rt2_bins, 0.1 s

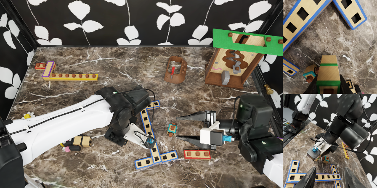R 194 -102 220, 8 99 -12, 86 -1 50, 49. L 218 74 86, 3 1 -100, -89 45 -3, 31. Camera 1 5 712, 53 1 -85, 0 -100 -1

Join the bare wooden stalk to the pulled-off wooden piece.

0 129 128 128 128 128 128 118 128 128 128 128 128 128 255
